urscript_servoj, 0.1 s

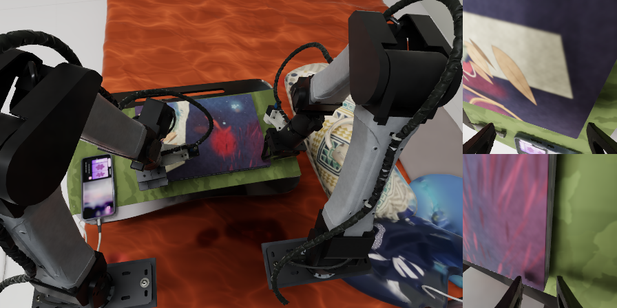R joints -8 123 52 -27 -20 -14, 277 -190 29, -7 35 -93, 7 -93 -36, 36. L joints -24 109 36 -3 -12 61, 281 124 51, 30 10 -95, -94 -11 -31, 93. Camera -23 7 706, 42 -12 -90, -14 -99 7
servoj([-0.1363, 2.1439, 0.9106, -0.4635, -0.3429, -0.2413]) # right
rq_move(157) # right
servoj([-0.4170, 1.8997, 0.6267, -0.0540, -0.2084, 1.0581]) # left
rq_move(0) # left

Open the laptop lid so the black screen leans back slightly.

servoj([-0.1634, 2.1002, 0.9354, -0.5089, -0.3387, -0.2800]) # right
servoj([-0.4425, 1.8551, 0.6149, -0.1307, -0.1426, 1.0353]) # left
rq_move(1) # left
